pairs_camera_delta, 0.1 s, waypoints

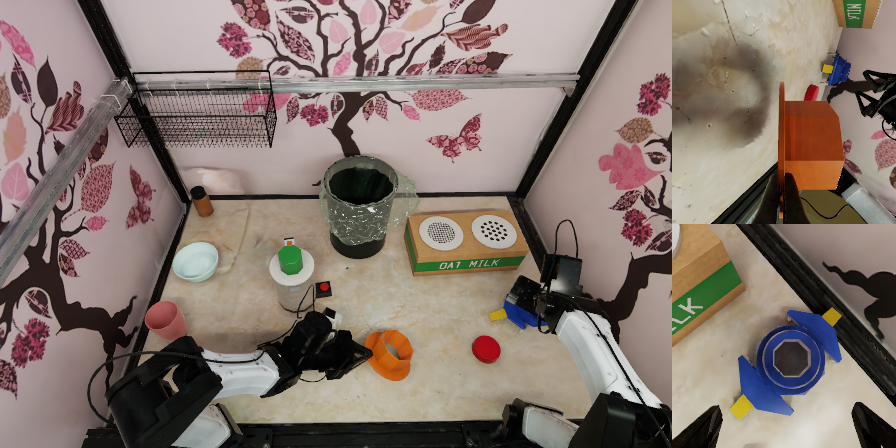R 487 187 852, 37 16 92, 80 45 -40, 91. L 70 299 822, 85 16 50, 44 -72 -53, 4. Camera 905, -1 -65 -76

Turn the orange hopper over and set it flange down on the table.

R: position x=+0 y=+1 z=+0 rotation rx=+0.4 ry=-0.1 rz=+0.2 grip=+1 | L: position x=-13 y=-18 z=-23 rotation rx=+6.5 ry=+8.9 rz=+0.4 grip=-4
